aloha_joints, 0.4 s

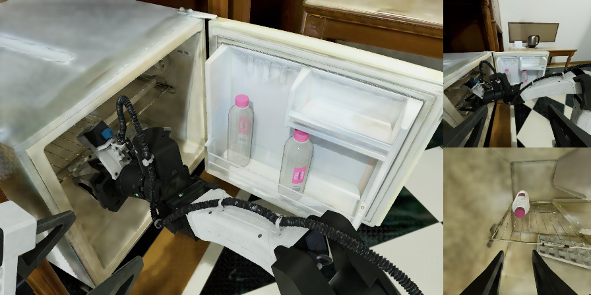R joints 52 102 74 16 -26 -3, 276 301 288, 20 96 -17, 98 -21 -3, 44. L joints -24 18 84 -68 1 0, 52 141 454, 91 -42 -4, -42 -91 0, 91. Camera -99 -4 744, 72 11 -69, 14 -99 0
[-0.418, 0.316, 1.460, -1.182, 0.012, -0.002, 0.97, 0.900, 1.778, 1.296, 0.287, -0.460, -0.057, 0.47]

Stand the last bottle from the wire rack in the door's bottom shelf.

[-0.418, 0.316, 1.460, -1.182, 0.012, -0.002, 0.98, 0.901, 1.780, 1.301, 0.313, -0.449, -0.062, 0.47]
